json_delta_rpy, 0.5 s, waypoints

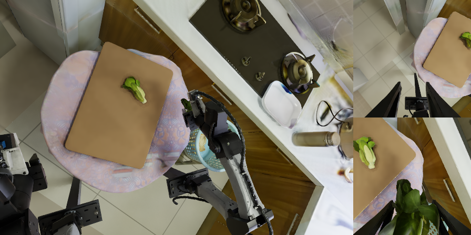R 335 -243 182, 53 -8 -85, 24 -94 23, 69. L 275 297 313, 45 -1 -89, 0 -100 1, 46. Camera 324 150 969, -2 -38 -92, -17 -91 38

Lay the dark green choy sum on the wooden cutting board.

{"right": {"position": {"x": 5.8, "y": 184.1, "z": -62.7}, "rotation": {"roll": -0.5, "pitch": -2.0, "yaw": 16.1}, "grip": 0.71}, "left": {"position": {"x": 0.1, "y": 0.1, "z": 0.0}, "grip": 0.50}}
